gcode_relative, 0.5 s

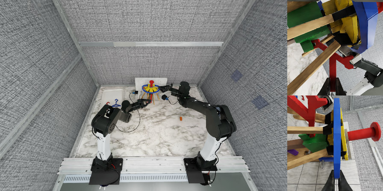R 486 -66 241, 50 86 -9, 19 -1 98, 7. L 386 18 197, 30 -94 16, -42 3 91, 10. Camera -57 67 796, 64 0 -77, 0 -100 0

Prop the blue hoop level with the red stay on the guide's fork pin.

T1 G91 G1 X0.0 Y0.0 Z0.0 A0.0 B0.0 C0.0 S0.0
T2 G91 G1 X0.2 Y0.5 Z-3.8 A0.0 B0.0 C0.0 S0.0
